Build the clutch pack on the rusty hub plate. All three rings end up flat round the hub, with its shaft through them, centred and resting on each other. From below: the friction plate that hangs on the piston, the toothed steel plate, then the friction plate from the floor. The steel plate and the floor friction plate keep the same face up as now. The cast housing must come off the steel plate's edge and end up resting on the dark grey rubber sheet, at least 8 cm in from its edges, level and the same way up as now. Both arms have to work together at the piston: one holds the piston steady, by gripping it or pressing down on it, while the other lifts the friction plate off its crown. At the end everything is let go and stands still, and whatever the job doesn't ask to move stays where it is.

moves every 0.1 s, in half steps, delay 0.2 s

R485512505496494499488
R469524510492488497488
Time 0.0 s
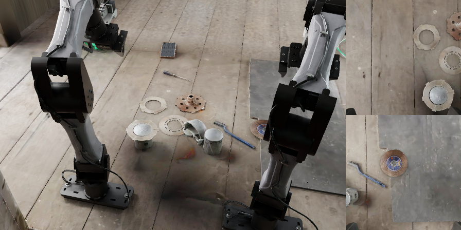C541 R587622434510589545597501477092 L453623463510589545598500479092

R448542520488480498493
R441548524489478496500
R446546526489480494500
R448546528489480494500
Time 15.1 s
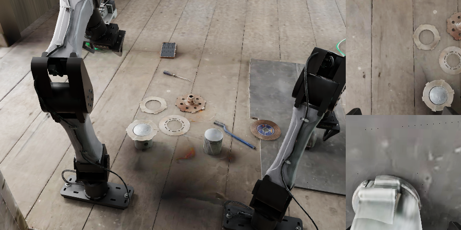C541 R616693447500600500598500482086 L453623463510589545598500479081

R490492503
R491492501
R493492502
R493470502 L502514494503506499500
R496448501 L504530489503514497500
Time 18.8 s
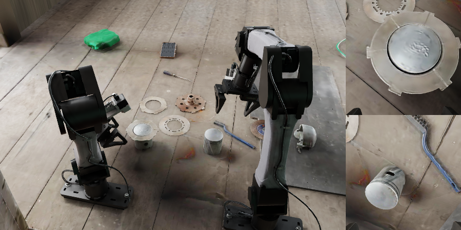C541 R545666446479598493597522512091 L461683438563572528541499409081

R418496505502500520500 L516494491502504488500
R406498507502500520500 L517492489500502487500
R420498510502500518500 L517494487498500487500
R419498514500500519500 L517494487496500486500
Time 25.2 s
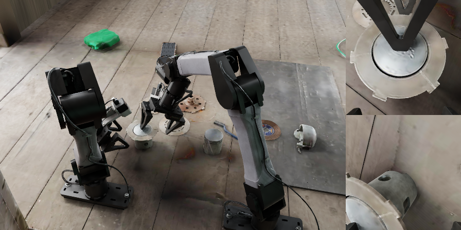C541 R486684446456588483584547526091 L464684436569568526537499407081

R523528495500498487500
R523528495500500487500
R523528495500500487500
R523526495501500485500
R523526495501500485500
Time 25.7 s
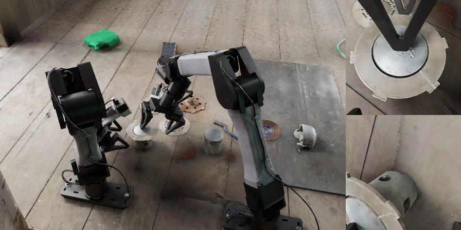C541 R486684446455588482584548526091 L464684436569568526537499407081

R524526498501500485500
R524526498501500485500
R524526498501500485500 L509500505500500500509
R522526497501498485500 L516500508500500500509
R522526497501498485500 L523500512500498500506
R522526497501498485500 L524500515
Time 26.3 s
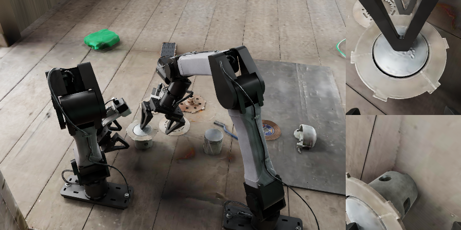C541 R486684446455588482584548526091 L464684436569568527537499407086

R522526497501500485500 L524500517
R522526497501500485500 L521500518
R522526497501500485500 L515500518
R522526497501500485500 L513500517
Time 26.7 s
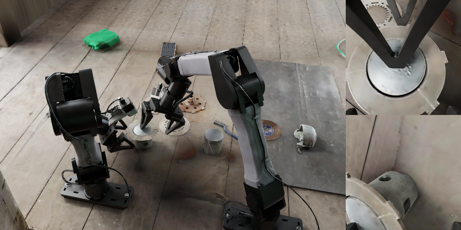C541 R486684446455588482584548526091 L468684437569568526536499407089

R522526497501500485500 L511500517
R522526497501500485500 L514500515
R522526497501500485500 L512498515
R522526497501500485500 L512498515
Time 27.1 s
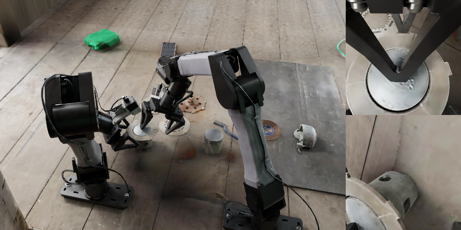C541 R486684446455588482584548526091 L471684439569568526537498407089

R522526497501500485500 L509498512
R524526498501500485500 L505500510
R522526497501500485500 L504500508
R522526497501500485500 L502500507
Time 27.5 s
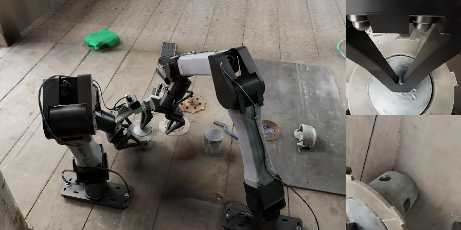C541 R486684446455588482584548526091 L472684440568568526538498407089

R522526497501500485500 L502498507
R524526498501500485500 L502498507
R522526497501500485500 L501498504
R522526497501500485500 L501498504
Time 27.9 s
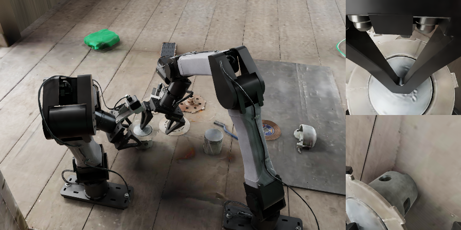C541 R486684446455588482584548526091 L473685440568568527538498408089

R522526497501500485500
R522526497501500485500
R522526497501500485500
R522526497501500485500
R522526497501500485500
R522526497501500485500 L501498503501502498494
R522526497501500485500 L501498503501502498494
R522526497501500485500 L501498503501502498494
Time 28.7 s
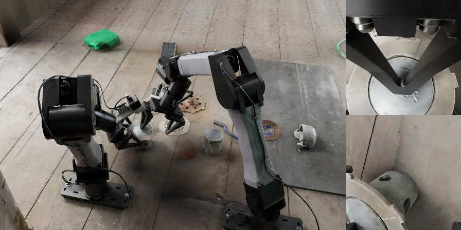C541 R486684446455588482584548526091 L473685440568568527538498408090

R522526497501500485500 L501498503501502498504
R524526498501500485500
R524526498501500485500
R522526497501500485500
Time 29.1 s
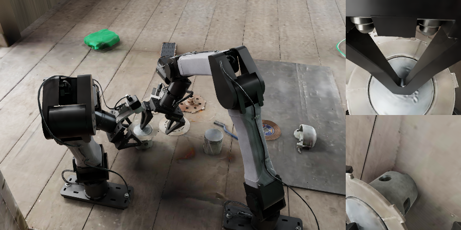C541 R486684446455588482584548526091 L473685440568568527538498408089

R522526497501500485500
R522526497501500485500
R522526497501500485500
R522526497501500485500
R522526497501500485500
R522526497501500485500
R522526497501500485500
R522526497501500485500
R522526497501500485500
R522526497501500485500
R523526500501500485500
R524526498501500485500 L501490503
R522526497501500485500 L501480503
R522526497501498485500 L499472502
R522526497501500485500 L497462503
R522526497501500485500 L496456501
R522526497501500485500 L496454499
R522526497501500485500 L498466493
R522526497501500485500 L499478491
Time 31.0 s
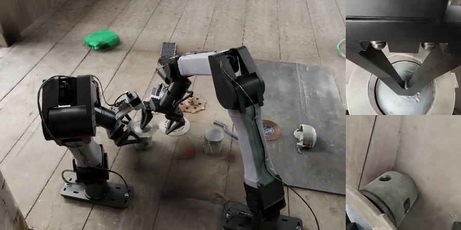C541 R486684446455587482584548526091 L472681441568568527537499407089

R513516498501498490500 L499484491
R504506499504498495500 L498484493
R504492499504498495500 L499484497
R504482501 L499484497
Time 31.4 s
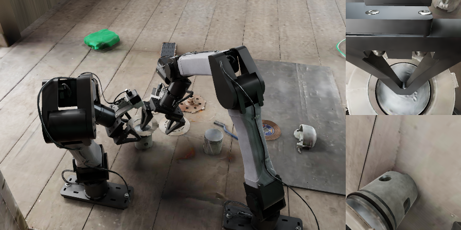C541 R486684446455587482584548526091 L472680441568569526537499407089

R504472501 L501484498
R504470501 L501488496
R504464501 L503494497
R504460501
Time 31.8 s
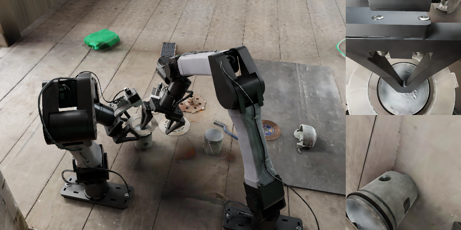C541 R486684446456588483584547526091 L472678440568568526537499407089

R502456501
R498452499
R498448499
R499450497
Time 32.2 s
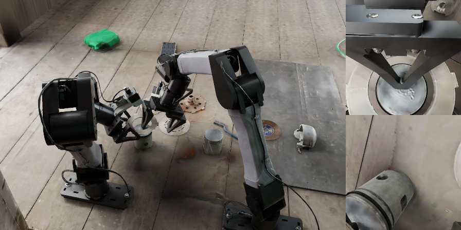C541 R487683446458589483585545527091 L472678440569568526537498407089

R499454497
R499460497
R496460499
R496460499
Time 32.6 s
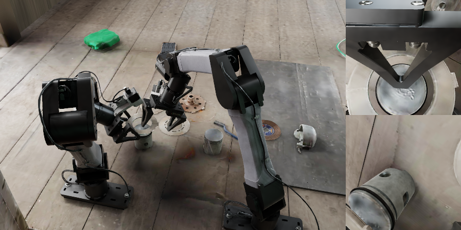C541 R488682446459589483586545526091 L472678440569568526537498407089

R496464499502500505500
R499472497
R497476497
R496478501504500506500
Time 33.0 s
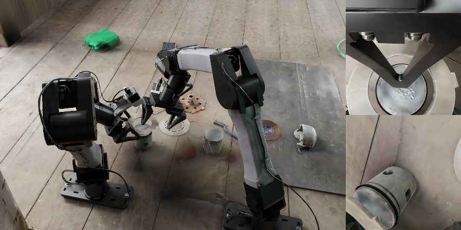C541 R488680446459590482586544526091 L472678440569568526537498407089

R496484501
R496494501
R496502501
R496506499
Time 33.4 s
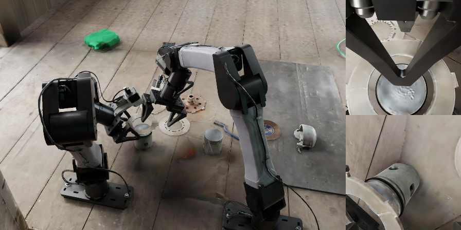C541 R488676446458589484585545527091 L472678440569568526537498407089

R496506499
R498506499
R498506499
R499506502
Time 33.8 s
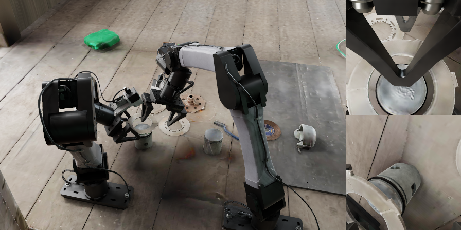C541 R487676446457589484585546527091 L472678440569568526537498407089

R500506500
R500506500
R500508500
R500506500
R500506500
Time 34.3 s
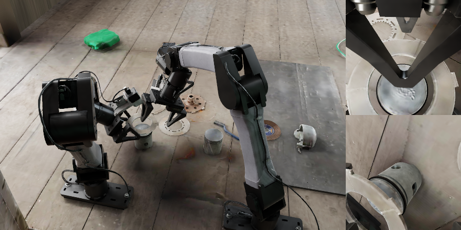C541 R487676446457589484585546527091 L472678440569568526537499407089

R500504500
hold
hold
hold
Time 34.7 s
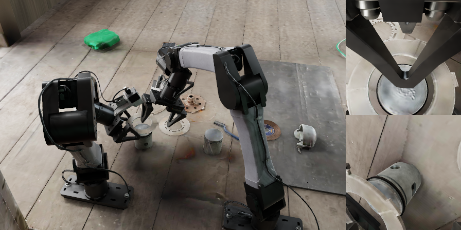C541 R487676446457589484585546527091 L472678440569568526537499407089

R519494507
R536486513
R555470519
R570456523
R573432515
R566414506500498500500
R553414493
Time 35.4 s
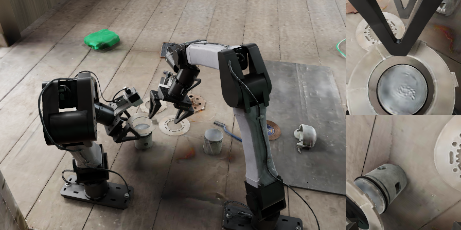C541 R495675450457589485585546525091 L472678440569568526537499407089

R561418477498500499500 L507490511499496502500
R570424465496506499500 L514478520
R578430460496510499500 L518470528499492502500
R581438457496512499500 L524454547501488503500
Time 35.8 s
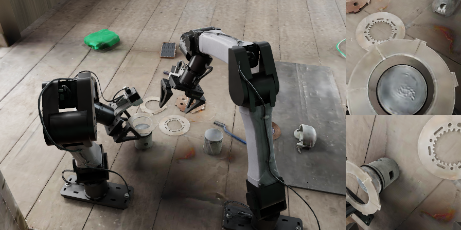C541 R503666452456589487585546524091 L473677440569567526538497407088

R578450453492510497500 L529444563503484503500
R573456456492510499500 L533436573505482504500
R552468461490506499500 L521452560505482504500
R541474462492504499500 L522462565502478505500
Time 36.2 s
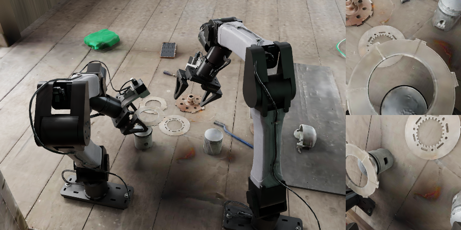C541 R515656450455589493587546518091 L478671445569567526539496408088

R534476465492502499500 L527468573500476506500
R536474464492504499500 L538460585502476505500
R532476469494502498500 L527462580507478505500
R521480471494500498500 L528472584509474505500
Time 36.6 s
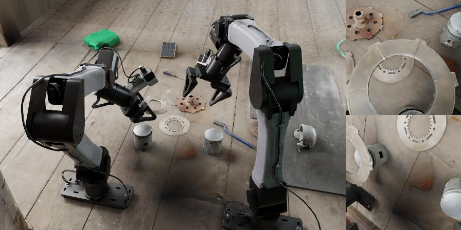C541 R521653448454589493588546514091 L484666451567568529544495410088

R512488472494498498500 L534484589507474505500
R509492475492498499500 L547486601509474505500
R508492477494498500500 L536482591511476504500
R508492477494498498500 L534482595516474503500
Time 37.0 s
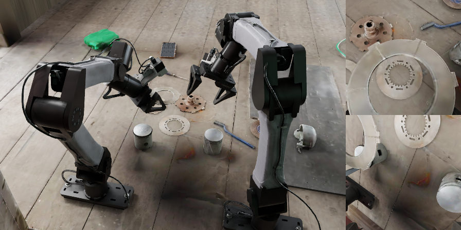C541 R523652447454589494588546513091 L492665461564570532552492415088

R509492482 L537484600516472502500
R507492487 L549490608516472502500
R505496493 L537488594516476502500
L533498588516478502500
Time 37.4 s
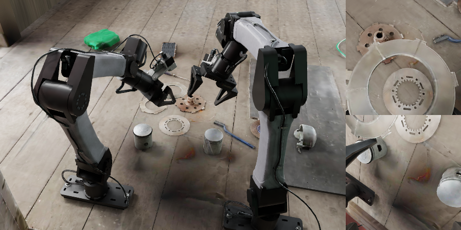C541 R524651445455589492588546513091 L497666469560571536558493419088

L533512588517478500500
L541528593516478502500
L533520582516480502500
L531516581521480501500
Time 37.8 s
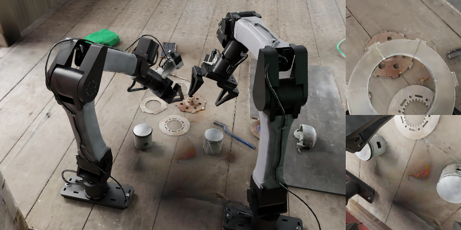C541 R524650444455589491588546512091 L503671477557572540564493423088

L529510580524482498500
L531516579522484499500
L528516571520484498500
L523504567520486498500
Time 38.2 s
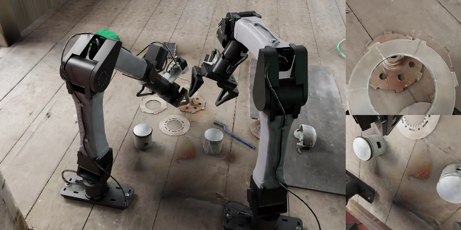C541 R524650444455589491588546512091 L508681483554573542568493427088

L520496562522486499500
L519494560520488498500
L517494553519490500500
L516494550517490500500
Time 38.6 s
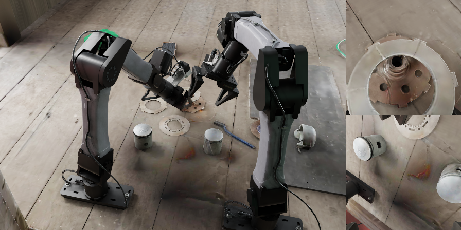C541 R524650444455589491588546512091 L510685487552573545570493429088

L515494548517490500500
L515494548517490500500
L514496545516490502500
L512492543516492502500
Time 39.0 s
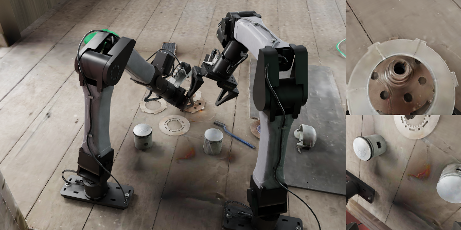C541 R524650444455589491588546512091 L511687489552572546571493430088

L511488540516492502500
L509484539517492500500
L508484539517492500500
L508484537516494502500
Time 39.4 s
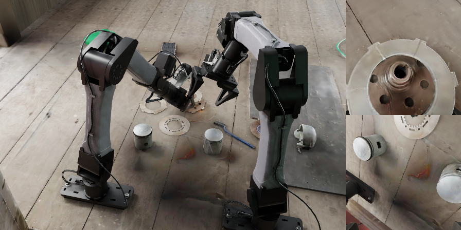C541 R524650444455589491588546512091 L512688490551572547572494431088

L507486534515494501500
L505488529512494502500
L502490520510496501500
L500494511506498500500
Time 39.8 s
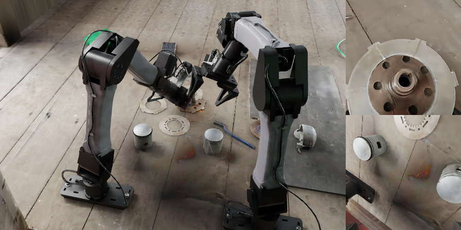C541 R524650444455589491588546512091 L512687492550570550573496432088

L501498504
hold
hold
hold
